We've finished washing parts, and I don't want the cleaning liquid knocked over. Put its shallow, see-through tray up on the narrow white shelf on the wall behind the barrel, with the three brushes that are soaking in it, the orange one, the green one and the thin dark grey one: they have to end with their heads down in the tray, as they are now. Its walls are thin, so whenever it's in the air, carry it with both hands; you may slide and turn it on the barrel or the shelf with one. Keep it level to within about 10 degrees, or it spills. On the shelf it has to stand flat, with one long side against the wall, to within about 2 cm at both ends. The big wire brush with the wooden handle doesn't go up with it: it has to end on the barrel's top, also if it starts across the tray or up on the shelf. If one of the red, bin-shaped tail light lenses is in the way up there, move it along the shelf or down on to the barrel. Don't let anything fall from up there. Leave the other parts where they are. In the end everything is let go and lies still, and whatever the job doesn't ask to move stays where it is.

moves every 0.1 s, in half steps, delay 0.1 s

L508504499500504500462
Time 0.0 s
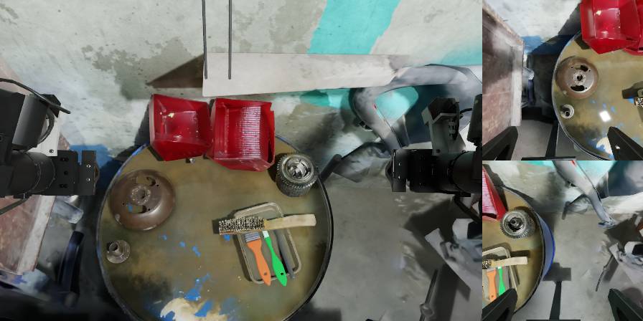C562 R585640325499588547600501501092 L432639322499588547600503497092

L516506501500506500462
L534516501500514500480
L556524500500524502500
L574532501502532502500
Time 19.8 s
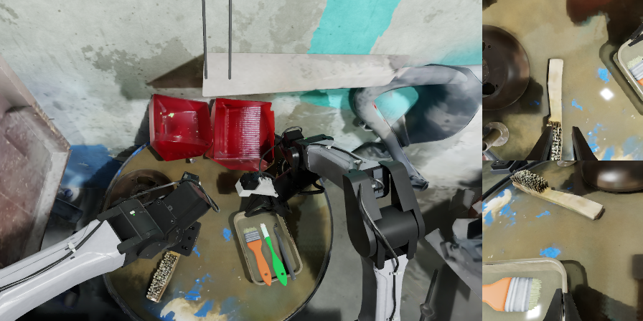C562 R513707330427558465471520594002 L476686312510593536594504465021

R467500508500518500499
R461500511500526500499
R467500514502536498499 L504502500502502500500
R473500520502542498499 L508502499502504498500
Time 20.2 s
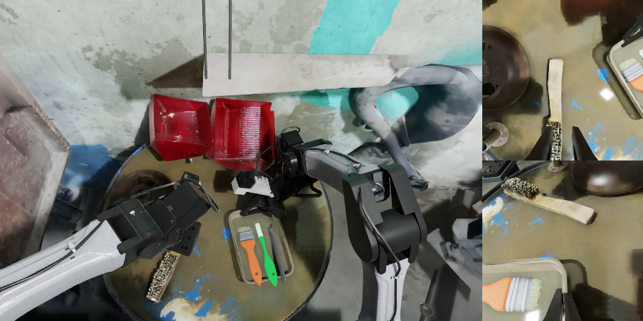C562 R510707331424558471479521596002 L476686312510593536594504465021

R484500525502546498499 L516502497508508497500
R492500531504548496499 L524504494512514497500
R498500532504548496499 L533504492520520497500
R504500532502550496499 L540504495526524496500
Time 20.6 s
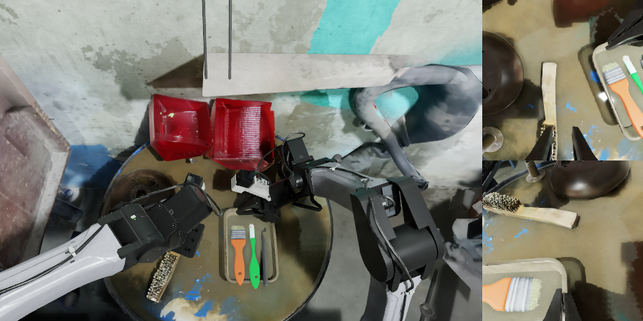C562 R509707332419557489501521598002 L480686311515591539592501461021

R508500531502550496499 L546502499534528494500
R512500531502552496499 L552500502540530493500
R518500529502552494499 L557498506541532491500
R520498527502554494499 L563496509543532491500
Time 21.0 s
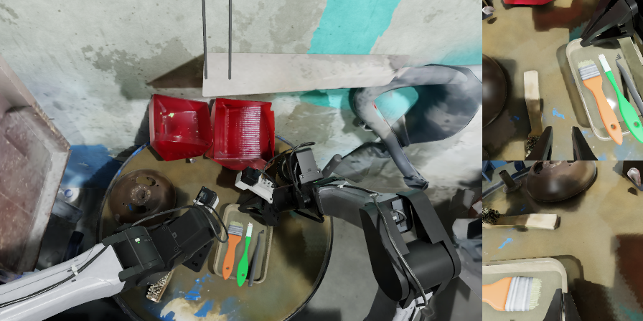C562 R511707334418557506522521595002 L487688308525584548585504448021

R524498524502554494499 L563494511545532489500
R526498526502556494499 L565492509545532487500
R530498528502558494499 L565492509547532487500
R534498530502560494499 L569490509547532487500
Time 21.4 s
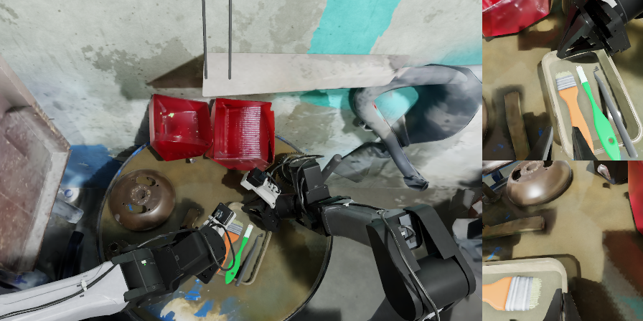C562 R513707333420557520538522590002 L495689307537575555577508437021

R538498529502562494499 L571492509547532487500
R540496529502562494499 L569498509547530487500
R534496528502550494499 L551504510535522491500
R536498525502548494499 L545508509532520494500
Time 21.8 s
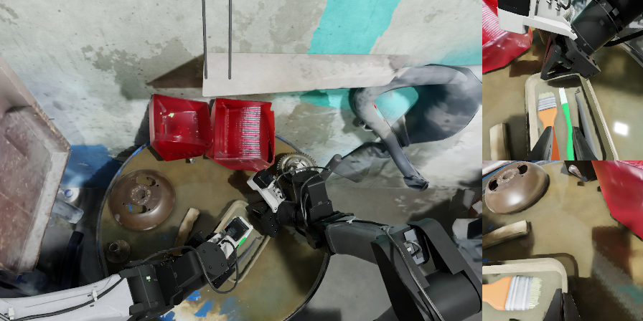C562 R516707333427558537558522579002 L504690306553559561566516427021

R536500521502546494499 L543502507530518494500
R536498519504544494499 L540508503528518494500
R533498518502540494499 L534514500524516496500
R531500516502534494499 L530514500520514499500
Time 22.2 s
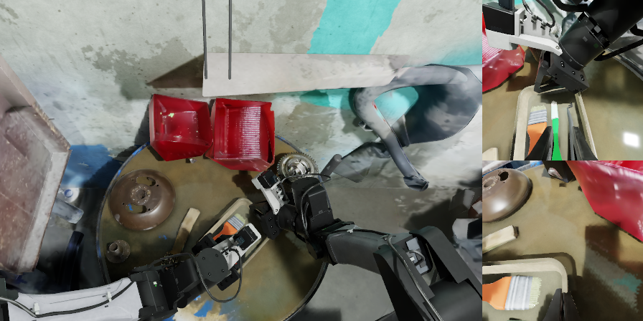C562 R518707333433558546568522570002 L509690307560550563561522424021

R529500514502532496499 L528512498518512499500
R527500512502528496499 L524512496516510499500
R527498512502526496499 L522518496510508501500
R527500510502526496499 L520522497508504503500
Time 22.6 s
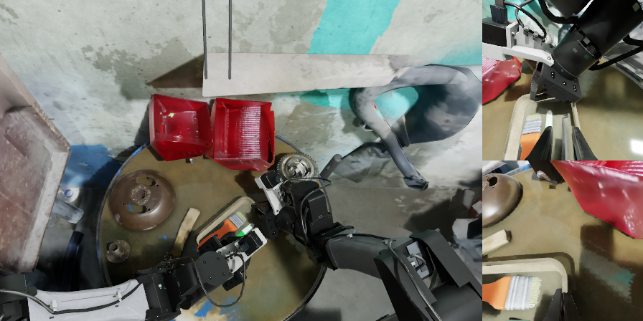C562 R519707334436558550572522566002 L512689307563545563559525423021

R525500508502524494499 L518522497506504504500
R523500508502520494499 L514516499506502504500
R521500509502518496499 L510510503
R521500507502516496499 L508508503
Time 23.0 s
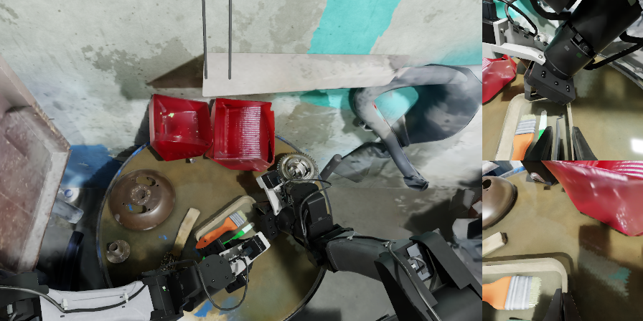C562 R520707334439558553575522563002 L514691306564545562557525422021

R521500507502516496499 L508508503
R519500507502514496499 L508510503
R513500507502510496499 L506508504
R508500503502506496499 L504502504
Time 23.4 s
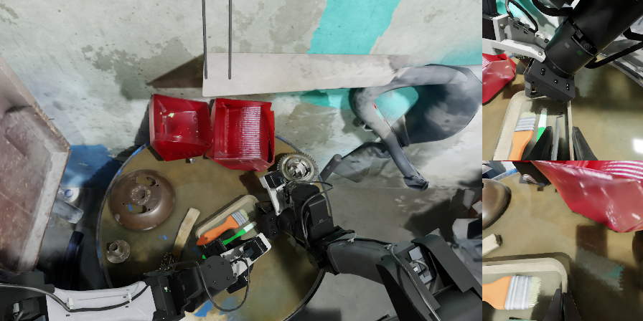C562 R522706334443559557579520558002 L514693306563545563557527422021

R504500502 L504496504
L504494502
hold
hold
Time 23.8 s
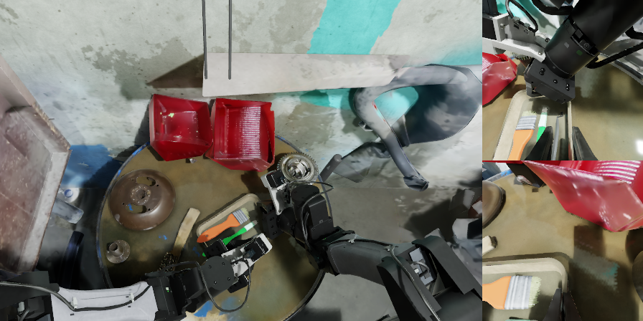C562 R522706335444559558580520557002 L514692306563544563557528423021

hold
L502506502
L500516502496500502500
L498524502496500504500
L496526502496500506500
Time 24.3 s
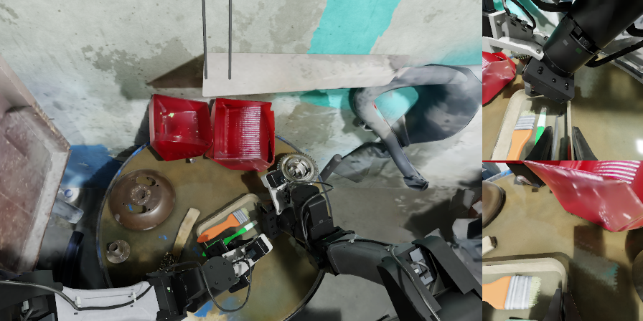C562 R522706335444559558580520557002 L515694306563545563557529423021

L496526502496500506500
L496524502496498506500
L496524504496498506500
L496524504496498506500
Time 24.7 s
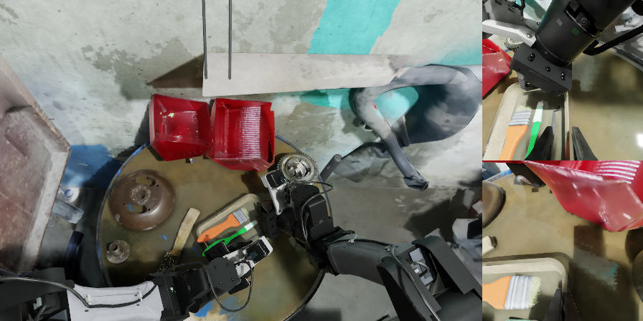C562 R522706335444559558580520557002 L514698306561548563556530422021

L494526504496498506500
L492526505494498506500
L492518505496498504500
L494516504
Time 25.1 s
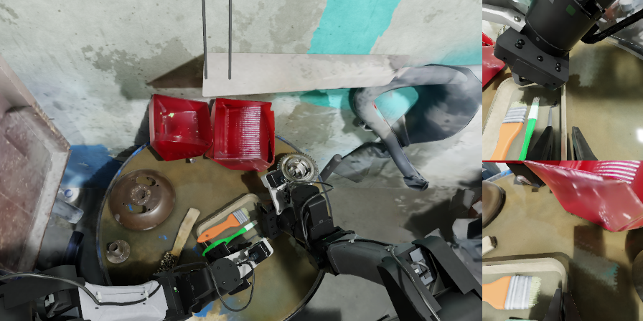C562 R522706335444559558580520557002 L514702306560551562555530422021

L492518507496498504500
L492520507496498504500
L492520507496498504500
L494520504496498504500
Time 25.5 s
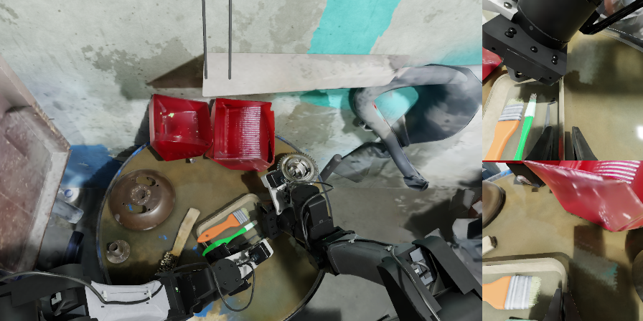C562 R522706335444559558580520557002 L514704306559553562554531422021

L494514504
L494508506
L494504506
L496504506
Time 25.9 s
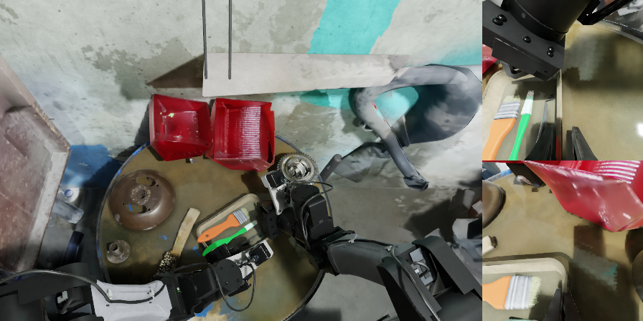C562 R522706335444559558580520557002 L514706306558554561554531422021

L496504504
L496504506
L496502504
L496502502
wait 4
L498504502498500500480
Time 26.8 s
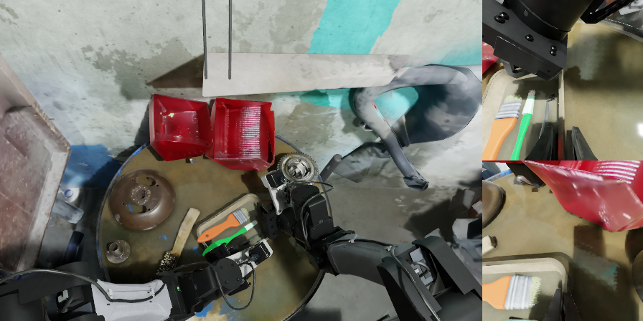C562 R522706335444559558580520557002 L514706307557554562554531422021

L496506502498500500480
L498506502498500500494
L498506500
L498506500
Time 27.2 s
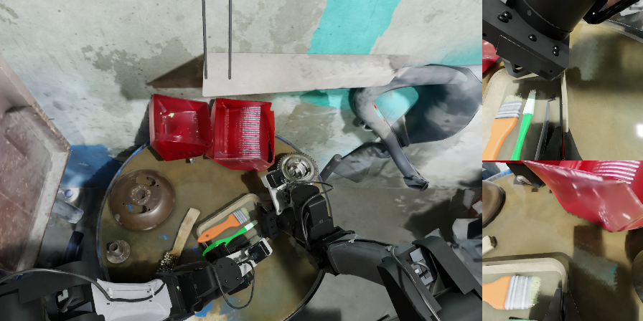C562 R522706335444559558580519557002 L514706307558554562555530422003

L498506500
L498506500
L498506500
R500496500 L498502500
R500492500 L498496500
R500480500 L498486500
R498470500 L496478500
R496460504 L494466502
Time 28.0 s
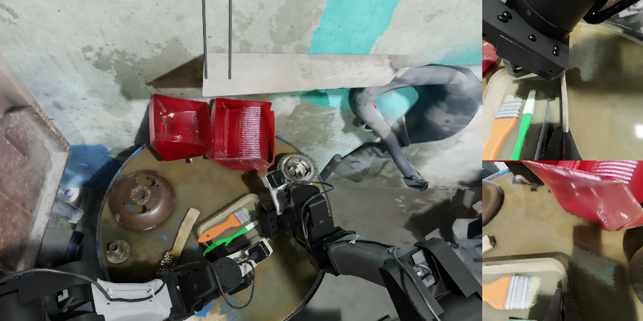C562 R524706334446561559581518555002 L515705307559554560554529421003

R492450507 L490456507
R487436513502496506499 L487444513505498508499
R486422521507496508499 L486434521507496510499
R484420525509496509499 L484434525509496509499
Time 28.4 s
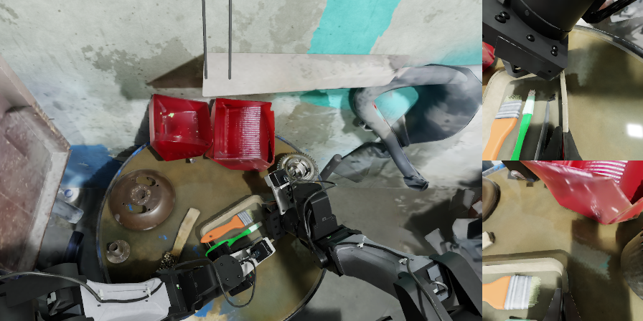C562 R525704333448564557582518554002 L516702306561555557554525419003

R482424525511496509499 L484438525509496509499
R482434523511494509499 L482450523511496509499
R480438524511494511499 L482456523511496509499
R480444522513494511499 L482462521513496509499
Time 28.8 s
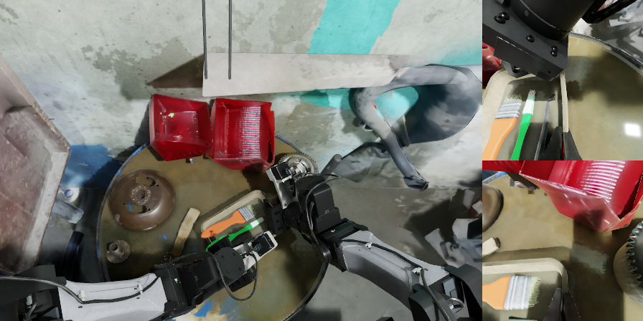C562 R526699334449565556583519553002 L516697307561556556553524419003

R480448522513494511499 L481466519513496509499
R478448522515494511499 L479466520513494509499
R478448522515494511499 L479466520515494509499
R478448522515494511499 L479466520515494509499
R478448522515494511499 L479466520515494509499
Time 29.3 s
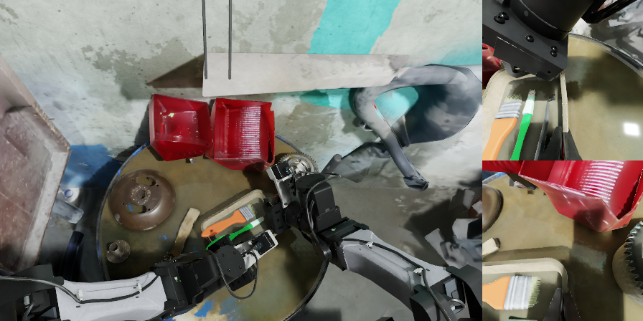C562 R526698334449565556583519553002 L516696307561556556553524419003

R479452520513494511499 L481470519513496509499
R485464515511496507499 L485480515511496507499
R491480509508496505499 L491492509506496504499
R494490504504498504499 L494500504
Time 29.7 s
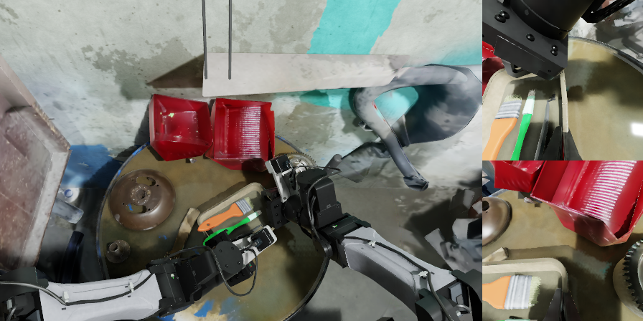C562 R524693337446561558581520555002 L514692309559555559553529420003

R496494502 L496502502
R496496500 L496504500
L496504500
L496504500
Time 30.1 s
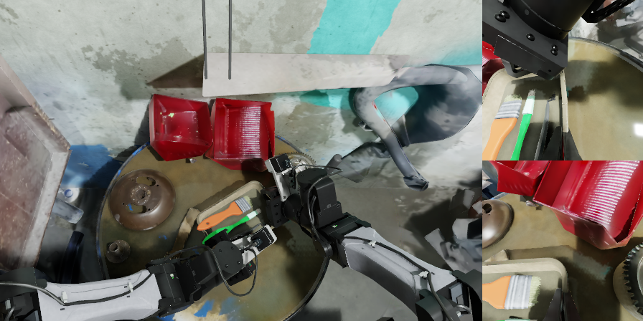C562 R523693337445560558581519556002 L514692309559555560553530421003

L498504500
L498506498
L498506498
L498506498
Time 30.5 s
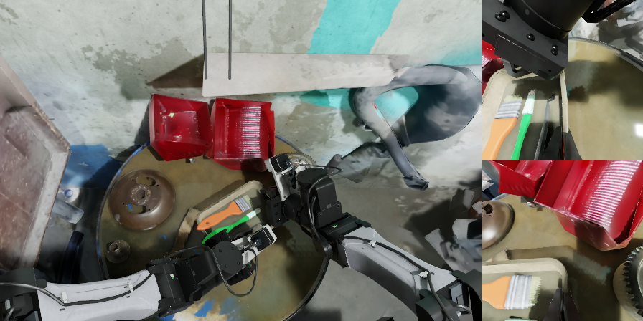C562 R523692337445560559581519556002 L514692309558554561554530421003

L498506498
L498506498
L498506500
L498506498
L498506498
L498506498
L498506498
R500500500 L498502500
R500496502 L498498502
R500484506 L500488506
R501474510 L501476510
R503456516 L501460516
R504440522 L502444522
R508426527 L504428528500504502499
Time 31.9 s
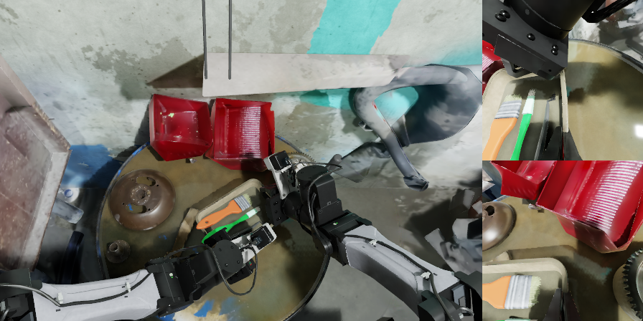C562 R523689338445560558580519557002 L514688310558554561555530422003

R510418527498504500499 L504420530498506502499
R512416527498506500499 L506416530498508502499
R514414527496508500499 L506414528496508502499
R514416525494508500499 L506414526496510502499
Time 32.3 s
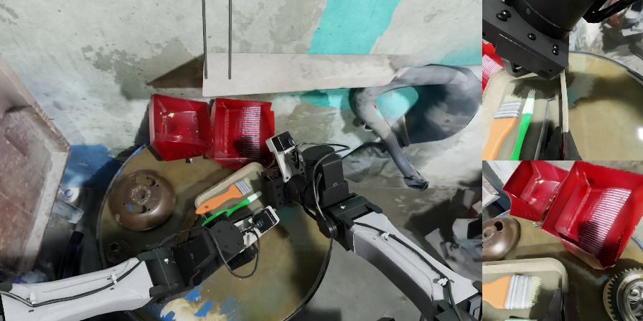C562 R523677343444558559580518557002 L514676315557553562555531422002

R516416525494508500499 L508414525496510500499
R514416525494508500499 L506414526496510500499
R514418523494508500499 L506416524496510500499
R512420523494508500499 L506416524494510502499
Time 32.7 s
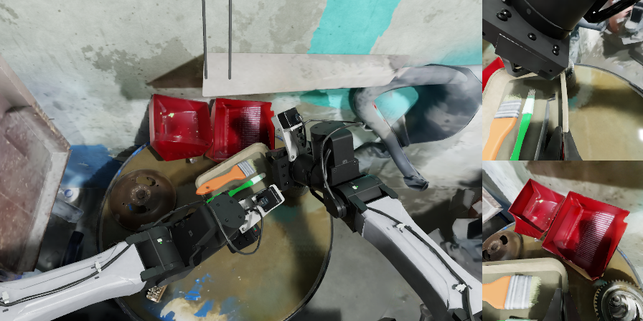C562 R525663348446557561581517556002 L515663320559553561553532422002

R510424525492508501499 L504420526494510502499
R508430527490508499499 L504424526494510502499
R510438527488508499499 L506430528494510502499
R514446531486508497499 L510436531492512503499
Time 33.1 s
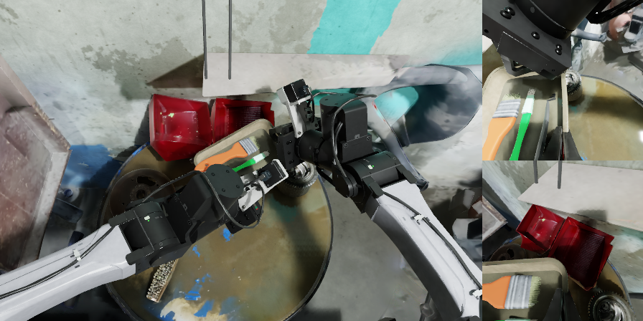C562 R524647352446555563582517555002 L514648324560552561553532421002

R519450535486510497499 L515440535492512503499
R519456545486510497499 L517446545492512503499
R520460551486510497499 L518450551492512503499
R521470563488508497499 L519462561494512500499
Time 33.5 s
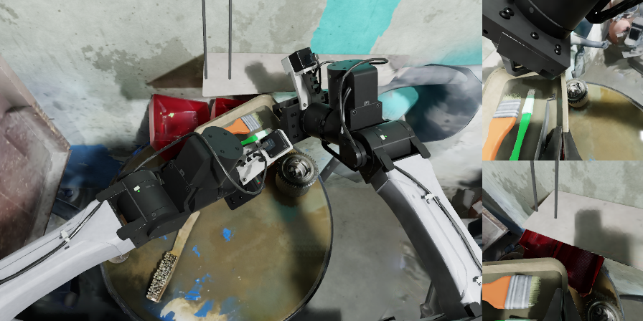C562 R525637357447556564583518554002 L515638330560553560551532420002

R521478569488508497499 L519472569494510500499
R524494574490508497499 L522488575494512498499
R524504574490508499499 L524498576494512498499
R522510553490508499499 L522506553494512498499
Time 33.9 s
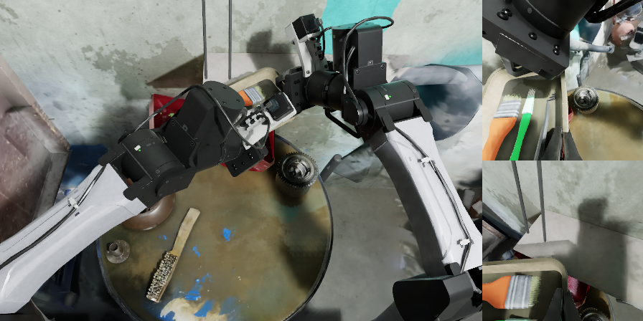C562 R526631369448557564583518552002 L516631341561553559550532419002

R519514547492508497499 L519510547494510498499
R519512545494506498499 L519510545496508498499
R517508541496506498499 L519508541498508498499
R517514541496506496499 L519514543498508498499
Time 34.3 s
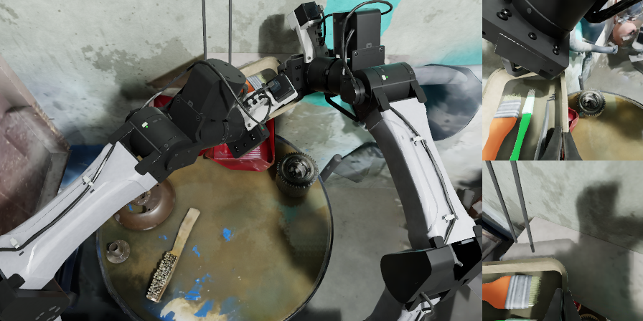C562 R528632376448557563584520551002 L517632349561555557549531418002

R517516539494506496499 L517514539498508496499
R517512539496506496499 L517512539498508496499
R518512529496506498499 L518512531498508498499
R520512525496506498499 L520512527498508498499
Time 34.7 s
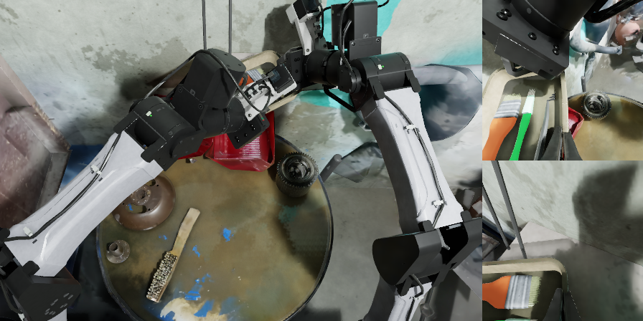C562 R528633381448558563584520551002 L517632353561555557549531418002

R520512525496506496499 L520512527498508496499
R516512529496506496499 L516514529500508496499
R516514529496506498499 L516514529498508498499
R518514527496506498499 L516514527498508498499
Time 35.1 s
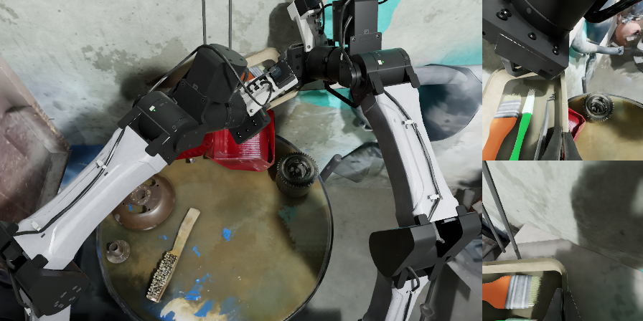C562 R528634383448558562584520551002 L517633356561555557549530418002

R518512525498506498499 L518514527500508498499
R516510521498506496499 L516512521500508496499
R515508517498506498499 L515510517500508496499
R515508517498506498499 L515510517500508496499
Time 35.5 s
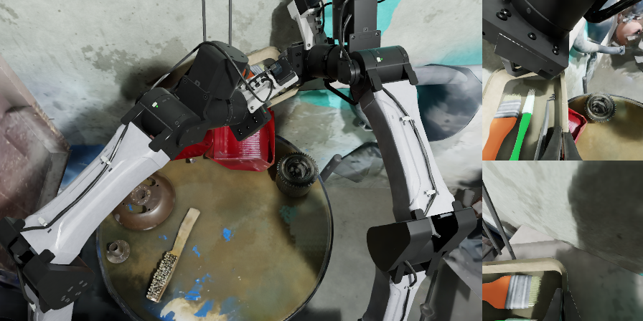C562 R528634384448558562584520551002 L518633357561555557549530418002

R515508515498506498499 L515510517500508496499
R515508515498506498499 L515510517500508496499
R515508515498506498499 L515510517500508496499
R513506513498506498499 L515510513500508498499
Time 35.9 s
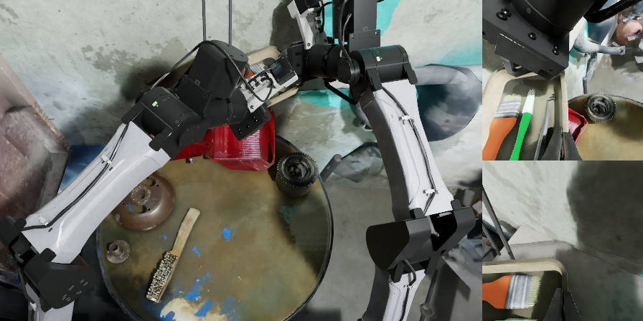C562 R529634385448559562584520551002 L518634358561555557549530418002

R511502507 L513504507500508498499
R508496501 L510500501502506498499
R504494498 L506498498
R500494498 L504498498
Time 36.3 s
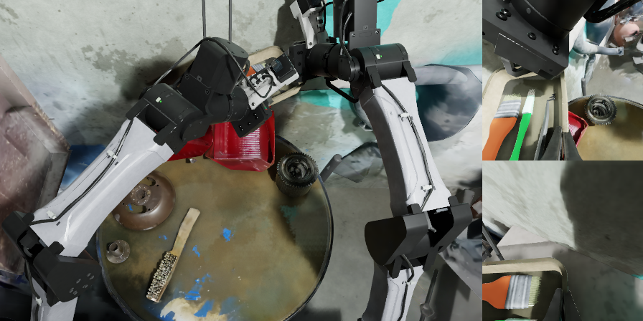C562 R530636386450560563585520549002 L519635359563555555547529417002

R502494498 L504498498
R500494498 L504498498
L504500498
R500498498 L504500498
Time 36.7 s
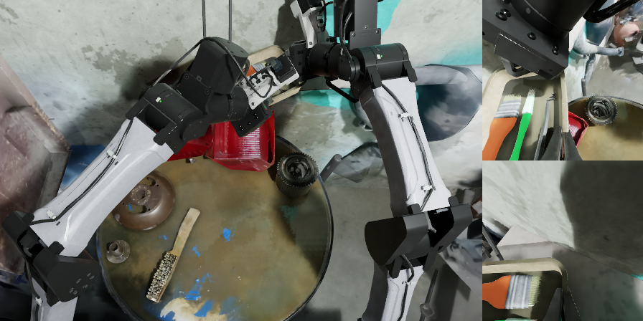C562 R531635386451560563585519549002 L519635359563555555547529417002

L504500498
L504500498
L502500498
R498498498
R498498496 L502500496
R498498496 L502500496
R496498496 L500500496
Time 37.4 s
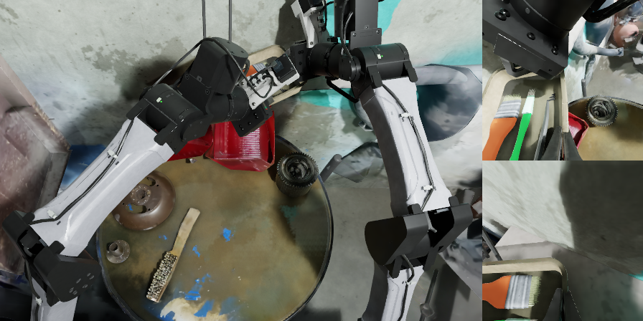C562 R531635387451560564586519548002 L519635360564554555546530417002

R496498496 L500500496
R496498496 L500500496
R496498496 L500500496
R498500496
R498500498 L502500498
R502504500 L506504500496500500499
R506508502 L510504501
R508510503 L512508503
R512510505 L517508507496500496499
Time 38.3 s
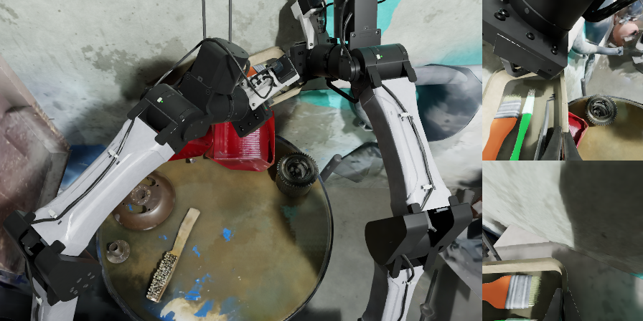C562 R531637387451561562585520548002 L520636360563556554546529416002

R512502505 L515504507
R512502505 L515502507
R512500505506500500499 L514502505
R512502505 L512502505500498494499
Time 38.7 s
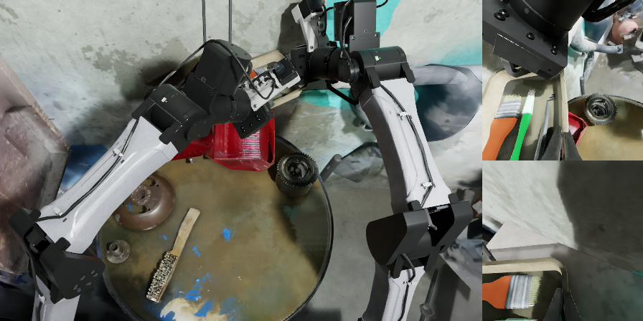C562 R532639387450561562585521548002 L520638360563557553546528416002

R510504505 L513504507498498494499
R510502503 L511504507498498494499
R510502503 L510502505498498494499
R510502503 L512502503498498494499
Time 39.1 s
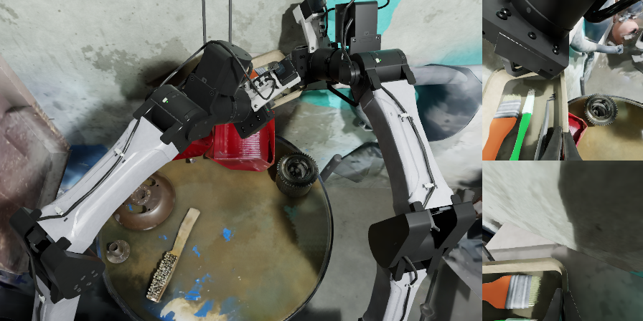C562 R532639387450560563585521548002 L520638360563556553546528416002

R508502503 L512502503498498494499
R508504503 L510502505498498494499
R506502502 L510502505498498494499
R504502502 L508502505498498494499
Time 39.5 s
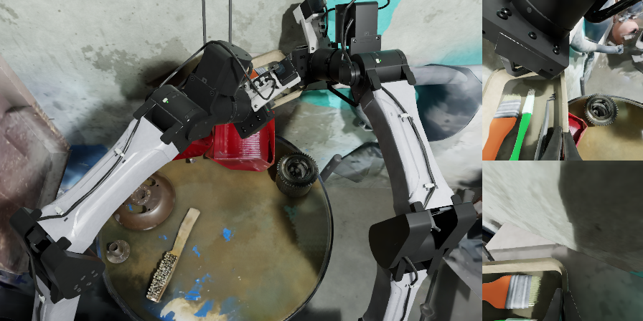C562 R532639387450560563585521548002 L520638360563556553546528416002

L508500505
L508500503
L506500502
L504498502
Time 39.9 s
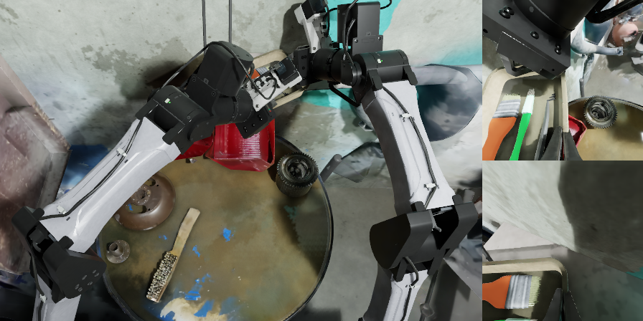C562 R533639388450559563585520549002 L521639361564555553547527416002

hold
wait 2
R500506498 L502500500
R500510500
R500510500
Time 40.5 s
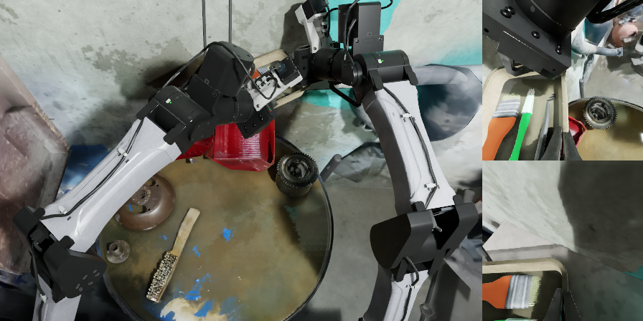C562 R533639388450559563585520549002 L522639361564555553547527416002

R500508500
R500508498
R500508500
R500508500
R500508498
R500508498
R500508500
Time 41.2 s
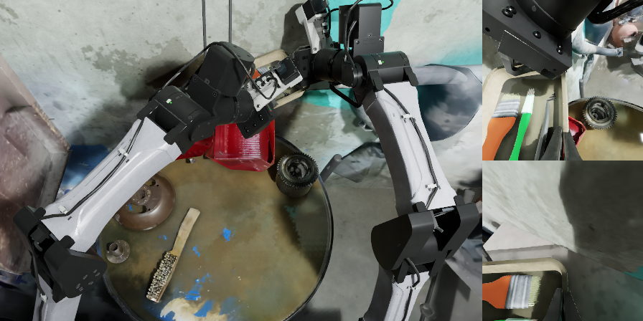C562 R533639388450559564585520549002 L522639361564555553547526416002

R500508500
R500508500
R500508500
R500508500
R500508500
R500508500
R500508500
R500508500
R500508500
R500506500
R500506500
R500506500
R500506500
R500506500
R500506500
R500506500
R500506500
R500506500 L500500500500500500519
R500506500 L500500500500500500519
R500506500 L498502498500500500513
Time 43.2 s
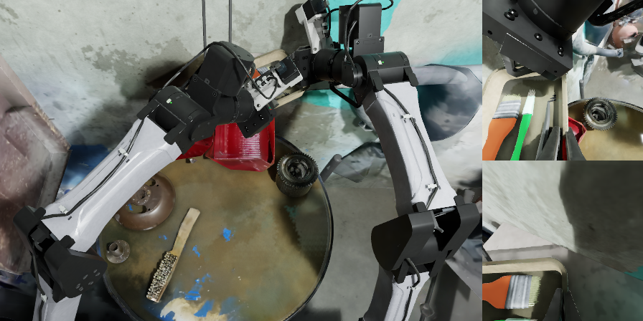C562 R533639388450559564585520549002 L522637362565553554548527416020

R500506500 L494510494
R500504500 L493514492494500504500
R500504500 L493516490494500506500
L491512489494500506500
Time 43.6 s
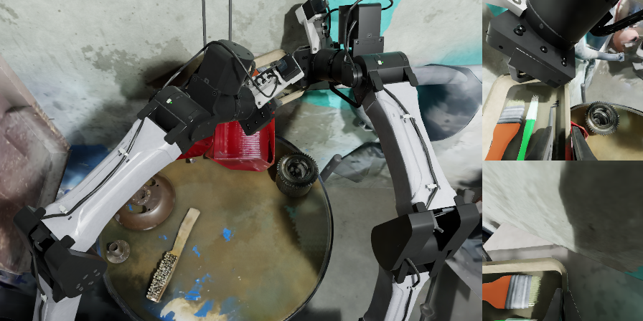C562 R533640388450559564585520549002 L523637362565552555548528417020

L489510489494500506500
L483500485494500504500
L480490479494500504500
L474476474
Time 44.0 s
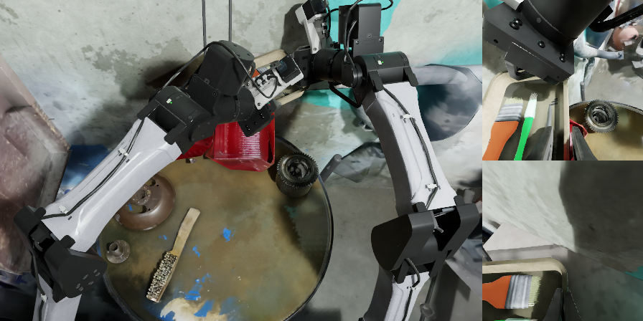C562 R533640388450559564585520549002 L522638361565554554548527416020

L469462466
R504504502 L455446457
R506502502 L440434446
R516502505 L421432436
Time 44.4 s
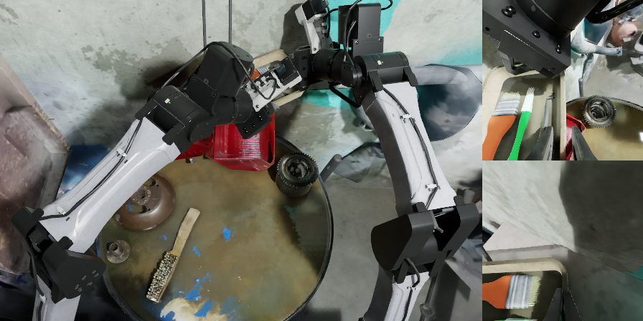C562 R533639388450559564585520549002 L520638360563556553547526416020

R527502506 L409432434
R541502507498504498499 L405444433
R551502508498508498499 L409452436506504496500
R547502507498508498499 L442460452506506494500
